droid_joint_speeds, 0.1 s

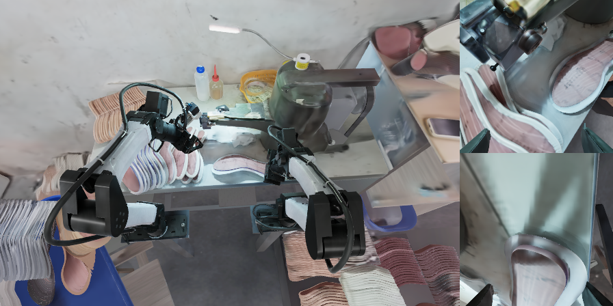R joints 0 57 21 -36 -12 105, 186 -184 34, 31 21 -93, -93 25 -26, 75. L joints -12 73 52 -45 29 30, 263 84 151, 26 -55 -80, -77 -62 17, 76. Camera -187 -16 838, 49 -3 -87, -7 -100 0

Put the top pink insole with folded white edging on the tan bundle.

[-0.02, -0.06, 0.05, -0.13, -0.01, -0.01, 0.17, 0.40, 0.15, 0.08, -0.02, 0.00, -0.30, 0.18]
